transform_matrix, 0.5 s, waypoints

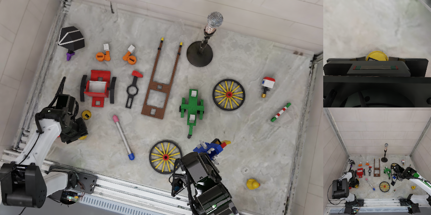R 218 -164 236, 42 -2 -91, -61 -74 -27, 32. L 185 315 33, -17 -17 -97, -65 76 -2, 41. Camera 236 -15 1139, 13 3 -99, 24 -97 0
right matrix: 0.671 -0.612 0.419 0.218 -0.667 -0.745 -0.019 -0.164 0.323 -0.267 -0.908 0.236; gripper: 0.032
left matrix: -0.744 -0.646 -0.173 0.185 -0.624 0.763 -0.166 0.315 0.239 -0.015 -0.971 0.033; gripper: 0.041

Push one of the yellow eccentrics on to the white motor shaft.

right matrix: 0.671 -0.612 0.418 0.218 -0.667 -0.745 -0.019 -0.164 0.323 -0.266 -0.908 0.236; gripper: 0.019
left matrix: -0.477 -0.871 -0.121 0.166 -0.839 0.492 -0.233 0.253 0.262 -0.010 -0.965 0.035; gripper: 0.029
